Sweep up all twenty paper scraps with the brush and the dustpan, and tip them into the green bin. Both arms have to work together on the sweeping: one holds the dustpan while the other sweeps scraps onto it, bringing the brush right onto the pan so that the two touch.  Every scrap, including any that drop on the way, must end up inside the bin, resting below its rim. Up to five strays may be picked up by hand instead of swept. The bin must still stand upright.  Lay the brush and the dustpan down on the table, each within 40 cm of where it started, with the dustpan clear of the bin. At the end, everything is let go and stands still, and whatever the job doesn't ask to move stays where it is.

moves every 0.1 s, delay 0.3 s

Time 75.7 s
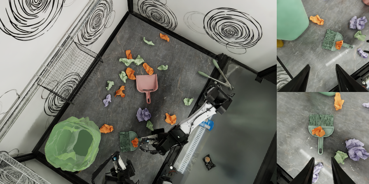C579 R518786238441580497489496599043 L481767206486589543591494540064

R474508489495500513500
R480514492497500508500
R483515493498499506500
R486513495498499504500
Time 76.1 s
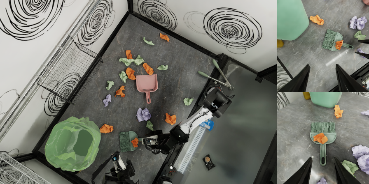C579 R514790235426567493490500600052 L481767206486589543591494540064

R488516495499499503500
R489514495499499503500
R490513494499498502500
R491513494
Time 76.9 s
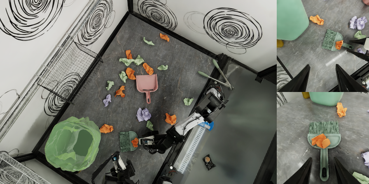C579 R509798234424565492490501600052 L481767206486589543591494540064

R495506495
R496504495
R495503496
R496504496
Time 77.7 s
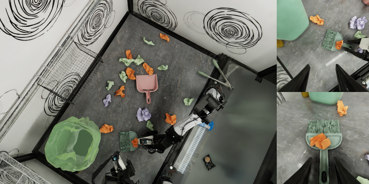C579 R508801234424564492491501600052 L481767206486589543591494540064

R497505497
R497506497
R497505497
R498505497
R498505498
R498505498
R499505498
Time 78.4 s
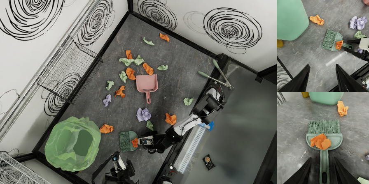C579 R508801234423564492491501600052 L481767206486589543591494540064

R499505498
R499508498
R499511498
R499512498
R499513499
R499514499
R499511499
R500510499
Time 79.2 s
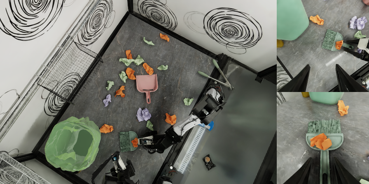C579 R508802233423564492490501600052 L481767206486589543591494540064

R500507499
R500506499
R500506499
R500506499
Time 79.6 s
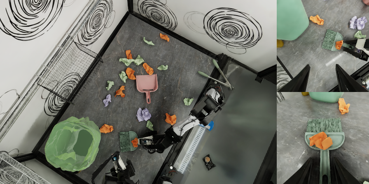C579 R508804233423563492490501600052 L481767206486589543591494540064

R500506499
R500507499
R500507499
R500506499
R500505499
R500505499
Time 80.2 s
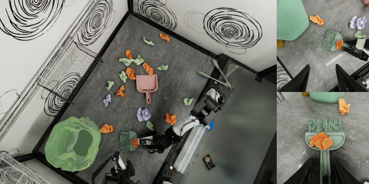C579 R508804233423563492490501600052 L481767206486589543591494540064

R500505499
R500505500
R501505500
R501505500
R502505501
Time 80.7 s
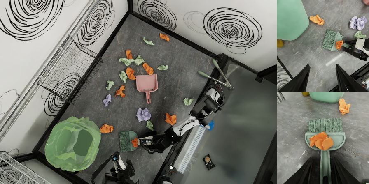C579 R507804233423563491490501600052 L481767206486589543591494540064

R502505501
R502505501
R502505501501500498460
R502505501501500498460
R502504501501500498467
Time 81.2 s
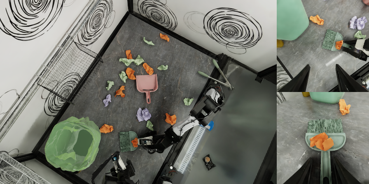C579 R507804233422562491490502599052 L481767206486589543591494540064

R502504500501500498479
R502504500501500498479
R502504500501500498479
R499492500500500494490
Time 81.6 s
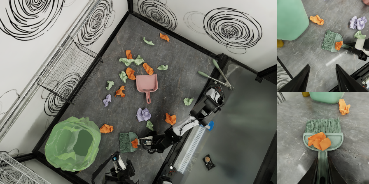C579 R507804233422562491490501599022 L481767206486589543591494540064

R497480499500500489490
R497472499501500482490
R499466501502500478490
R503467503502500475490
R507469504503500473490
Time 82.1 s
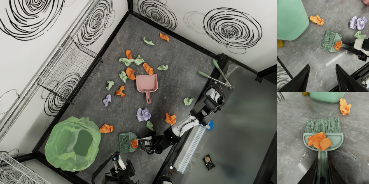C579 R506803232425566492490501600022 L481767206486589543591494540064

R511471506504500472490
R515477508505500470490
R522484511506500468490
R528487512507500468490
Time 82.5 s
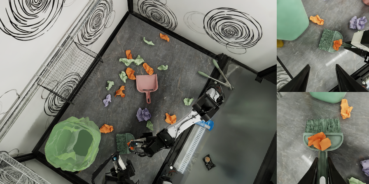C579 R501791231439579493490502600022 L481767206486589543591494540064

R536487512506500472490
R543486511505500475490
R545481511504500481490
R539474507502500487490
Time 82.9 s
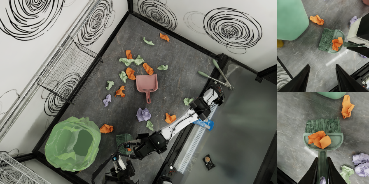C579 R500783231458591495490501600022 L481767206486589543591494540064

R532468507502500494490
R526459506502501501490
R517461504500500503490
R509465504499500504490
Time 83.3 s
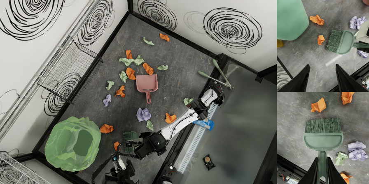C579 R509781234474597499490498600022 L481767206486589543591494540064

R506473506499501503490
R505480507
R505481507
R505481507
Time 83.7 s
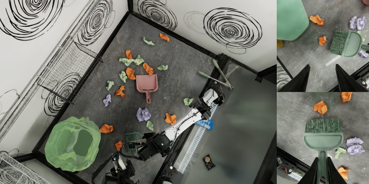C579 R512776233474597499489498599022 L481767206486589543591494540064

R505481507
R505481506
R506481506
R505481507
R505481507
R505481507
R506481506
R505481506
R505482506
R504483506
R504484505
R504484505
R504483505
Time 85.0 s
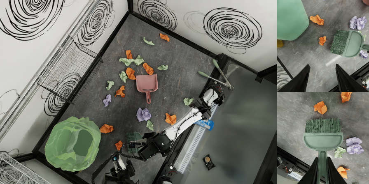C579 R513775233474597499489498599022 L481767206486589543591494540064

R504483505
R504483505
R503483505
R504483505
R503485504
R502488504
R502491503
R502492503
R502492503
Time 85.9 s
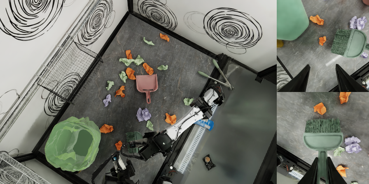C579 R513773234473596499489498599022 L481767206486589543591494540064

R502492503
R502492503
R502492503
R502492503
R502492503
R502493502
R501495502
R501498501
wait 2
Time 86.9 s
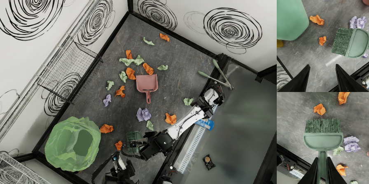C579 R513771234472596499490498599022 L481767206486589543591494540064

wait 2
R506497509499499499490 L502502509498501501500
R512493518497498498490 L505503517496502502500
R517489526496496496490 L507505526496502503500
R515485527495495497490 L507507530496501503500
R515488527495495496490 L507508529496500502500
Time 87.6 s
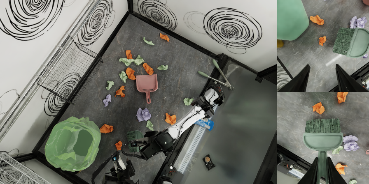C579 R516772236474597500490497599022 L481767207487589543592495540064

R519495526497494494490 L506509529497499501500
R522499525497493494490 L505507530497499501500
R523500526497492494490 L504506532498499501500
R523500526497492495490 L505504533498500502500
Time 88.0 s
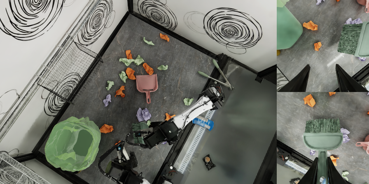C579 R522767248478598499490498599022 L485767218487590542594498533064

R520499525496492498490 L504501535
R521502525496492499490 L503499536500499503500
R521504525496492499490 L503499537500499503500
R520504524496492500490 L504500536500499503500
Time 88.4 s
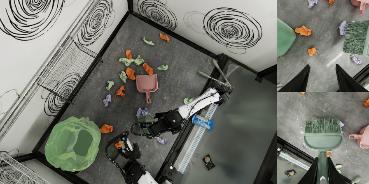C579 R530766260483599499487499599022 L489769228490591541596497529064

R519504524496492500490 L505500537500500504500
R520504524496492500490 L505500537501500504500
R520504524496492500490 L505500538501499504500
R521505524496492499490 L505500538501499504500
